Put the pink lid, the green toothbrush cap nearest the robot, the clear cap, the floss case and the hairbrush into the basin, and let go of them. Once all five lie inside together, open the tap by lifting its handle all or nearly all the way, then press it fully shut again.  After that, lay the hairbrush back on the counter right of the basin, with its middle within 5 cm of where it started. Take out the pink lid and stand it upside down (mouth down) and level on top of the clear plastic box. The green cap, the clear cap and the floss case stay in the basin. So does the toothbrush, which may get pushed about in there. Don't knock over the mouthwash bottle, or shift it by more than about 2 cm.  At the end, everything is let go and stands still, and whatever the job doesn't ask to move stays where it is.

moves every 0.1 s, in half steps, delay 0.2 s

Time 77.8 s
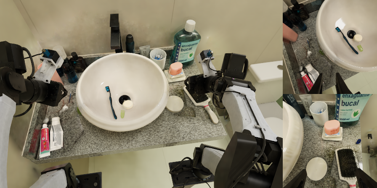C557 R555642360471566569595509531085 L437623328517582554596498473024

R489474484497498493500
R499488492
R498484498
R498478502
R497476504
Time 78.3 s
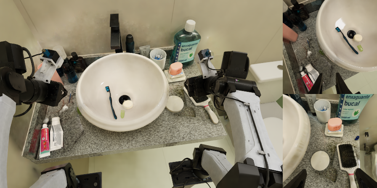C557 R553638355474569567595505532085 L437623328517582554596498473024

R497478506506498499500
R497486504
R498494500
R498496500
hold
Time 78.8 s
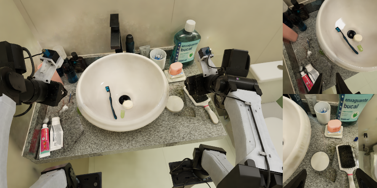C557 R552635355474569568595504532085 L437623328517582554596498473024

hold
hold
hold
hold
hold
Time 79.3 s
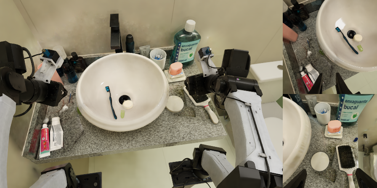C557 R552635355474568568594504533085 L437623328517582554596498473024

hold
hold
hold
hold
hold
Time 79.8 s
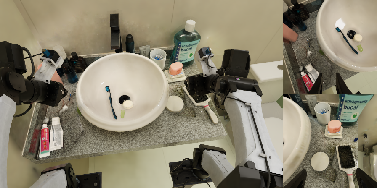C557 R552635355474568568594504533085 L437623328517582554596498473024

hold
hold
hold
hold
hold
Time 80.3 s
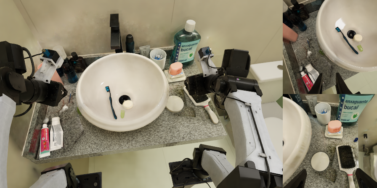C557 R552635355474568568594504533085 L437623328517582554596498473024

done
